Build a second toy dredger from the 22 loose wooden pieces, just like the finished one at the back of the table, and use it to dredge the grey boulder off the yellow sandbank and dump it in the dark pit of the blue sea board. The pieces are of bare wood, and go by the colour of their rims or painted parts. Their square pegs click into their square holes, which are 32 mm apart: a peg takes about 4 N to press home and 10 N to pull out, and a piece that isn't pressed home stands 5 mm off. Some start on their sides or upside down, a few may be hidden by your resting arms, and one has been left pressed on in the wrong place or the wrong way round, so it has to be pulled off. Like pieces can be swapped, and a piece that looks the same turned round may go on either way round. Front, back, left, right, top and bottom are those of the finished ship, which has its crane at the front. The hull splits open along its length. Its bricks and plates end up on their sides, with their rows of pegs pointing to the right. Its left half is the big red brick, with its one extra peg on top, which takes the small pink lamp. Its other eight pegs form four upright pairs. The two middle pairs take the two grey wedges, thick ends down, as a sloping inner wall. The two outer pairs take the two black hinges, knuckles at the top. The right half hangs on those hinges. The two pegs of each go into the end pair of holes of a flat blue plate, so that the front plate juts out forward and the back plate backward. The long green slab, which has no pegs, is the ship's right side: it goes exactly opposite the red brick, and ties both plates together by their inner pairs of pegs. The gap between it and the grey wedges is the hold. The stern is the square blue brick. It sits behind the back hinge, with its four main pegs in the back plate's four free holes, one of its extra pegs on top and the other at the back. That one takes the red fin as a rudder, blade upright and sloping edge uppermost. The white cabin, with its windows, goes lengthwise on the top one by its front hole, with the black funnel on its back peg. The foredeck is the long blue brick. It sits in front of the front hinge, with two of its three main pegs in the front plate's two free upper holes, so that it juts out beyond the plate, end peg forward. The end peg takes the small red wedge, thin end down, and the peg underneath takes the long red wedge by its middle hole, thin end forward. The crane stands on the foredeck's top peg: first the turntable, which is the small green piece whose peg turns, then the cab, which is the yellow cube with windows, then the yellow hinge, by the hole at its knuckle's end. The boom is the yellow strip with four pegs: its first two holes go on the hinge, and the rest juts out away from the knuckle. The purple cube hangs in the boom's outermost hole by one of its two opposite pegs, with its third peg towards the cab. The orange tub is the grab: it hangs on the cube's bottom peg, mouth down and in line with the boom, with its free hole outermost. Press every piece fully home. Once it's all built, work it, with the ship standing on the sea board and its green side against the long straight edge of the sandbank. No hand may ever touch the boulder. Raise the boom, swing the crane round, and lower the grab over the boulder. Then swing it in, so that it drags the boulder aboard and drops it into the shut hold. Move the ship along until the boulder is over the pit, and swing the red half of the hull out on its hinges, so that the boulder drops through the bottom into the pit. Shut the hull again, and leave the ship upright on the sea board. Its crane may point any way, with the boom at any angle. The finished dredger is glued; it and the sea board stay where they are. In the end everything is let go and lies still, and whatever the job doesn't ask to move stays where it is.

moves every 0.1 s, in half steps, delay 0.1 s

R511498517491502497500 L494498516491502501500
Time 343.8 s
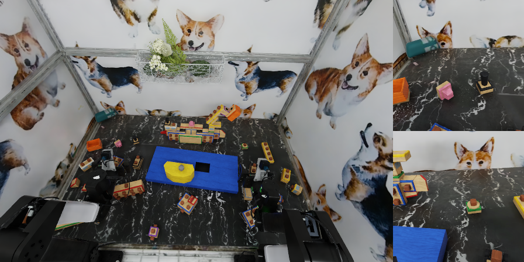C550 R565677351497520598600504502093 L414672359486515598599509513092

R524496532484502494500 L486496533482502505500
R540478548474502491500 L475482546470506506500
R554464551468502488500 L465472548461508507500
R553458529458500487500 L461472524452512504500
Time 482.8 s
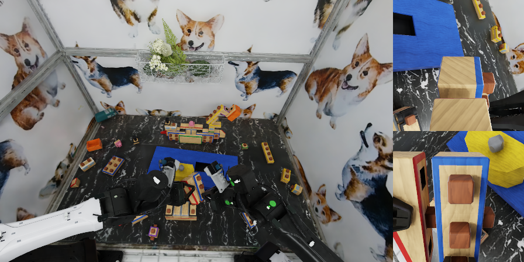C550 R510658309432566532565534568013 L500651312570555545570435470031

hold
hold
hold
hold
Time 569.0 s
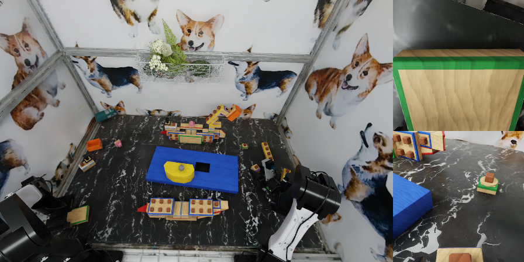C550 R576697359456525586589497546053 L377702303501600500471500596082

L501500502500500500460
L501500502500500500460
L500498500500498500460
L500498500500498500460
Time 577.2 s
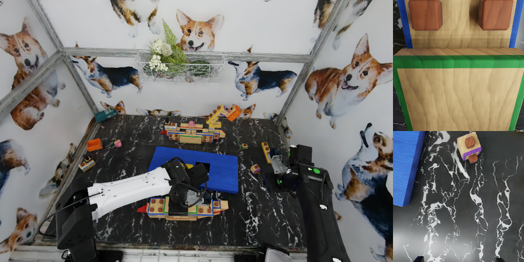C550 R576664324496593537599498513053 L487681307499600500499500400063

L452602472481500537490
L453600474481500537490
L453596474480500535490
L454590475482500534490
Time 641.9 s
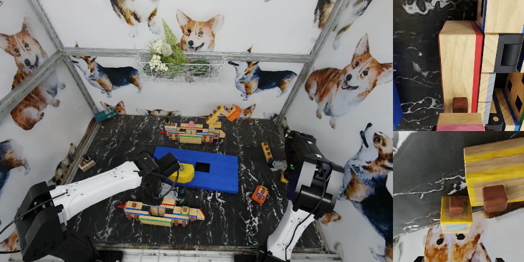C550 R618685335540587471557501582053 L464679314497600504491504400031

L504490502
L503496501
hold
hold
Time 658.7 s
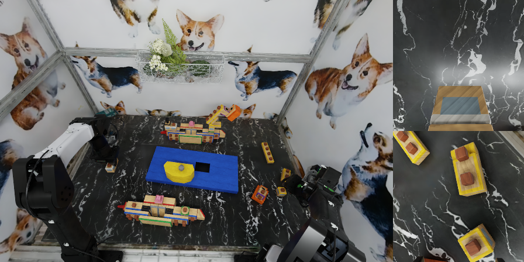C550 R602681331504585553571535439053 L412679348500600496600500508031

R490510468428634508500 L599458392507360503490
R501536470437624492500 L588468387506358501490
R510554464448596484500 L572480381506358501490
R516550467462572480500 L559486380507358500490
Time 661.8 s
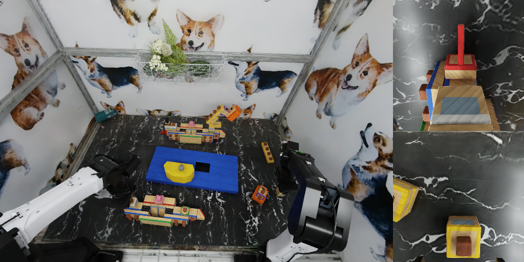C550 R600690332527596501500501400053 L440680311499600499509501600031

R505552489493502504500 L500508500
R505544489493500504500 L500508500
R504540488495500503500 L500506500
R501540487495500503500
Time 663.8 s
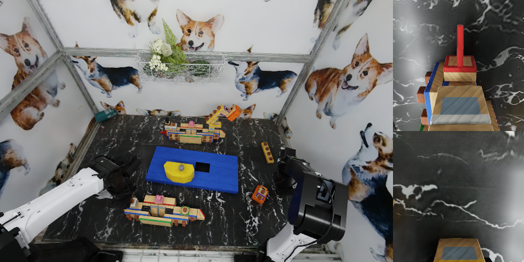C550 R601700331526596498499498400033 L440681311499600500509501600031

R500500500500500500470 L498516497492500506490
R500500500500500500470 L497522495496500505490
R500500500500500500470 L496526493499500506490
L496522493
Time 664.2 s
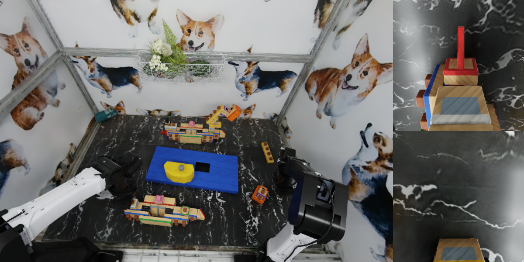C550 R601701331526596498499498400031 L440683311498600499509502600031

L491522490497500507490
L488522486493498507490
L486526483490498509490
L484530480488498511490
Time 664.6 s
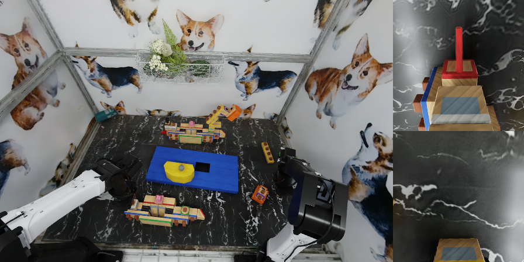C550 R601701331526596498499498400031 L440683311499600500510500599031

L479534476485498513490
L479534476485498513490
L479534476485498513490
L479534476485498513490
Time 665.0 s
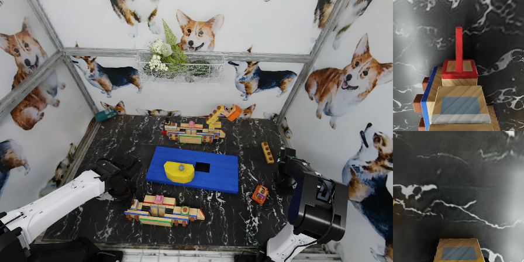C550 R601701331526596498499498400031 L440684311499600501510499599031

L479534476483498514490
L479534476483498514490
L479534476483498514490
L479534476483498514490
L479534476483498514490
L479534476483498514490
R497466502501498502490 L489516488493500507490
R492432503501494502490 L501498502502500499490
R457410526499464503490 L501500502500500500523
R421394551503436505490 L501500502500500500523
R377404561503406508490 L502466499500500500520
R351420555497388509490 L502434499
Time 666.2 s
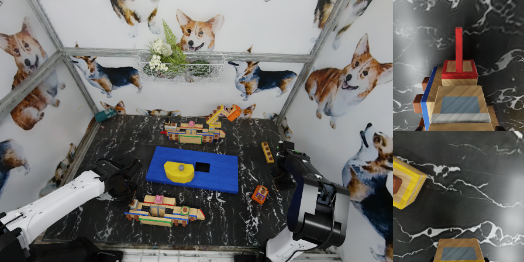C550 R595690335526597502518498402031 L440683311499600501510499599053

R338432539497378509490 L503390501
R331434532498370508490 L501366497503500498500
R324436518500366507490 L479384502507528496500
R320434508503362508490 L458412506509554496500
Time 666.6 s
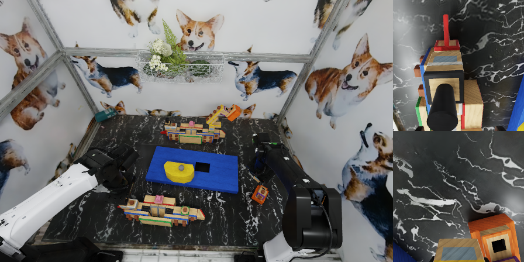C550 R570683340517598512572496431031 L442667314502600506511493599053

R319440492503362508490 L440452519513584501500
R318444478506360508490 L440472533518604502500
R321450459506360508490 L443484544526618507500
R323452446507358510490 L444488550531626510500
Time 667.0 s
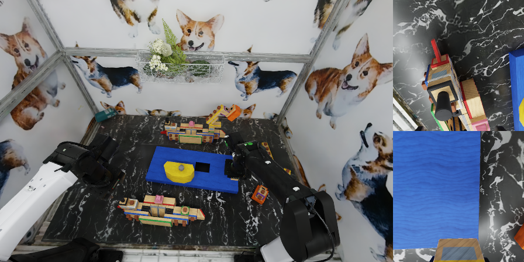C550 R542678337504598517600497496031 L431659316505599512543487590053

R330456431509358510490 L441490552536630517500
R334458419509360510490 L439492556540630524500
R346462408509364513490 L432492556541630533500
R356464401510368515490 L428492554543630539500
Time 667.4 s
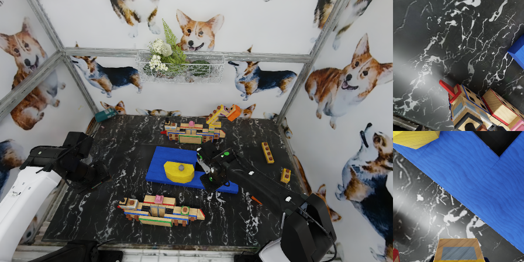C550 R517676325491599514577498563031 L419658320507597522584482552053

R375466401508378516490 L431500551540620541500
R387468400510388518490 L436510548535610541500
R415478427508416519490 L463524542525582529500
R438486450505440518490 L485530539516554516500
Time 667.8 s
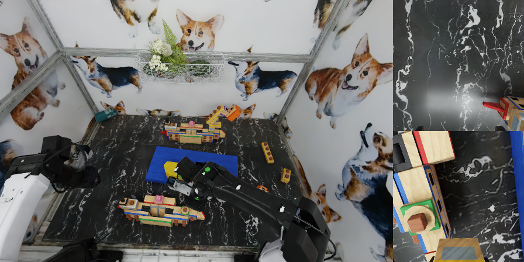C550 R501676309482598506527499596031 L406662322505595531600494502053

R460488476504466517490 L500516536513532505500
R474488486502480513490 L502504535513518501500
R479484490501488512490 L502496532512510499500
R479482490501492512490 L502496528511506498500
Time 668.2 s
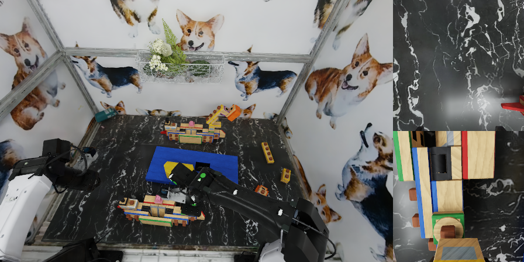C550 R497676306479598505510497599031 L405665323505595532599500485053

R479484490499494513490 L502496525509504496500
R479484490499494513490 L501498523509504496500
R484484491500496510490 L502498521508502497500
R489486495500498507490 L502498513
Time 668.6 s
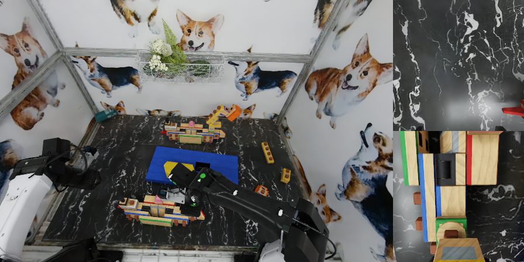C550 R495676305476597504507498600031 L405665325506594534599500483053

R493490497 L500498507
R497494499
R498496501
hold
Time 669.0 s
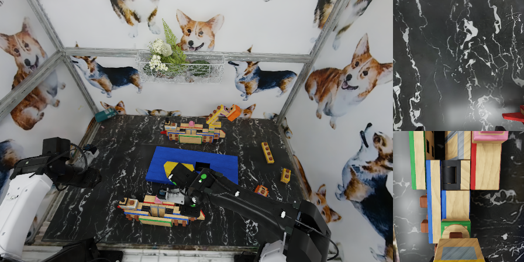C550 R494675304474597503507498600031 L405665327507593536598500482053

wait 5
R500504500
R499510498
R501512497
R502520496
R505526497
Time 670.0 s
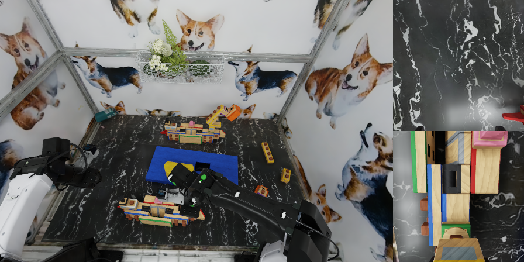C550 R494674304473596504506497600031 L405665327507593536598500483053

R508526497
R506524498
R506520498
R506518498
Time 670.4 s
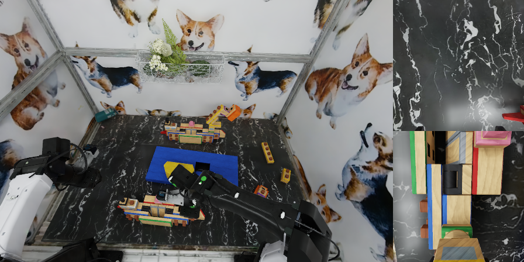C550 R494676304472596504506497600031 L405665327507593536598500483053

R506516498
R508516497
R508514497
R506510498
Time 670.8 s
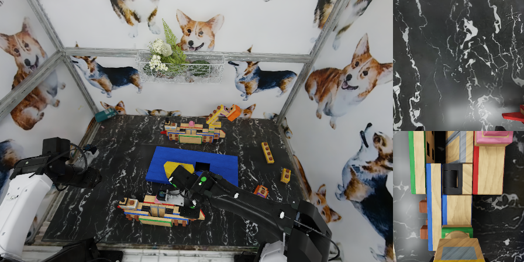C550 R494677304473596504506498600031 L405665327507593536598500483053

R503506501
R501504502
R501504502
R501504502
R501504502
hold
R500504500
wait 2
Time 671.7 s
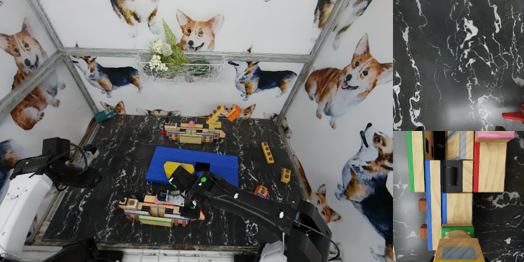C550 R494678304473596504507498600031 L405665327507593536598500483053

hold
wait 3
R502508499498500497490
R502518499497500495490
R502520499496500493490
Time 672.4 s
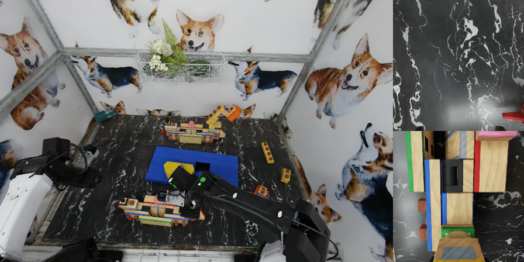C550 R494678304474597504507498600031 L405665327507593536598500483053

R503518498496500493490
R511520495496502493490
R516526492497502492490
R525534488495502489490
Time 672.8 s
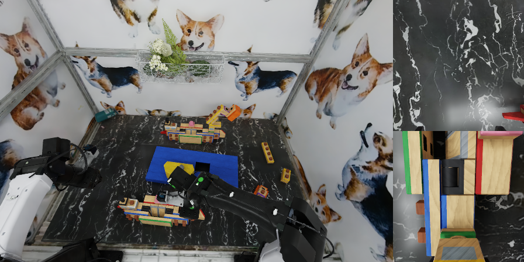C550 R494680304475597503507499600031 L405665327507593536598500483053

R532536486493502486490
R537538483490500482490
R540542480490500478490
R543546478489500476490
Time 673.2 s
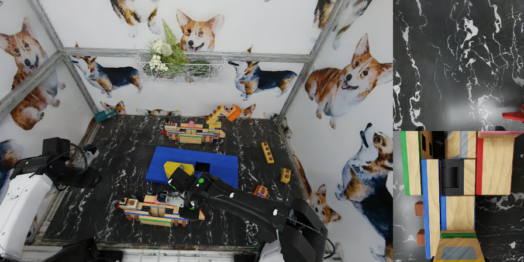C550 R494681304475597503507499600031 L405665327507593536598500483053

R546550476488500475490
R550554474487500473490
R553558471485500471490
R551558473485500471490
R551556473485500471490
R551556473485500471490
R551556473485500471490
R551556473485500471490
R551556473485500471490
R551556473485500471490
R551558473485500471490
R525528488493500486490
R498496504501500502490
R498498501501500502523
R501500502500500500523
R501500502502500499520
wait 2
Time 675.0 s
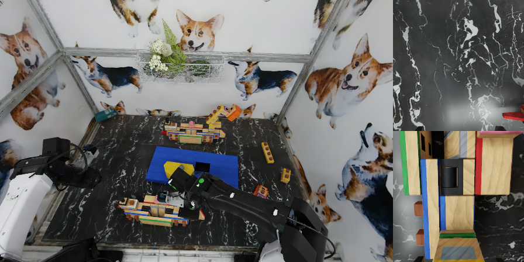C550 R494681304475597504507498600053 L405665327507593536598500483053

hold
R507468500
R513434498
R523396513500508500500
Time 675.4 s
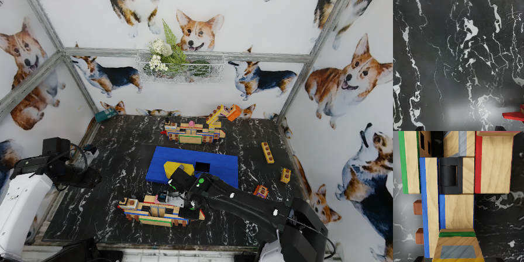C550 R495680304476597503507498600053 L405665327507593536598500483053

R533368531502516503500
R560382571501536502500
R585410602499554498500
R607454619493566493500
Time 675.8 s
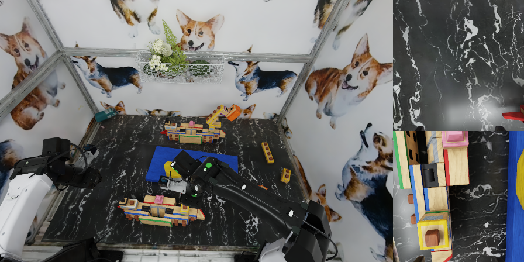C550 R498664313474596509518496598053 L405665327507593536598500483053

R612484623489570491500
R620510617486570490500
R624516612486570490500
R633514604490570492500
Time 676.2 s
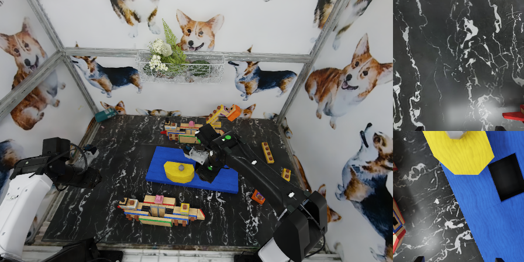C550 R515662334482597513554499584053 L405665327507593536598500483053

R636510599491568494500
R644514584491568494500
R650518575489566495500
R656522559489566495500
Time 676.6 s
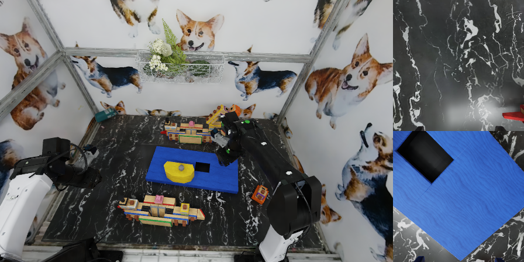C550 R538666350490599513581500558053 L405665327507593536598500483053

R659522550491564497500
R663522535491564497500
R665522526491564497500
R666524514489562498500
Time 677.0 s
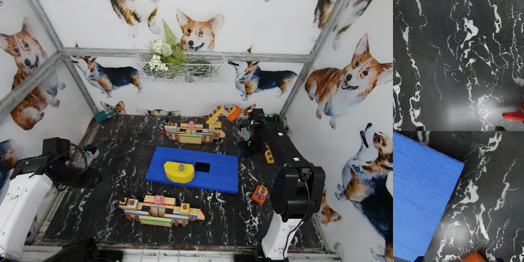C550 R564672359496599510597501525053 L405665327507593536598500483053

R667526501489562498500
R666528485489562498500
R663528474490560500500
R649524467490554500500
